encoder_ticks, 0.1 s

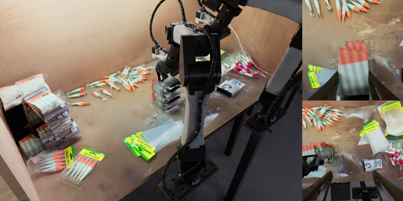R joints 20 83 93 -77 8 19, 303 -146 263, 41 -1 -91, -2 -100 0, 89. L joints -32 99 85 -61 -10 -31, 333 52 157, 32 1 -95, 0 -100 -1, 62. Camera -257 588 705, 61 -47 -65, -61 -79 -1
2272,2995,3101,1176,2144,2266,89,1679,3173,3018,1354,1931,1697,62

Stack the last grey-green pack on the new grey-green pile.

2272,2995,3101,1176,2144,2266,89,1687,3197,3020,1386,1933,1701,51
